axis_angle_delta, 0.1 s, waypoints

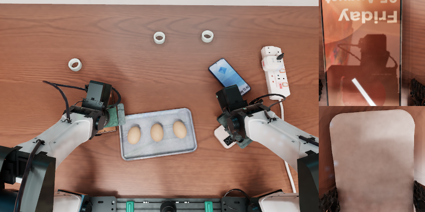R 251 -228 16, 16 -28 -95, -80 -59 4, 75. L 289 216 15, 32 6 -94, 15 -99 -1, 95. Camera 64 35 785, 32 -1 -95, 0 -100 1

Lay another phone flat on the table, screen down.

right position: 0.9 0.1 0.1; rotation: -0.17 -0.86 -0.48 2.1; gripper: 9.5
left position: 0.0 0.1 -0.1; rotation: 0.27 0.96 0.08 0.4; gripper: 9.0
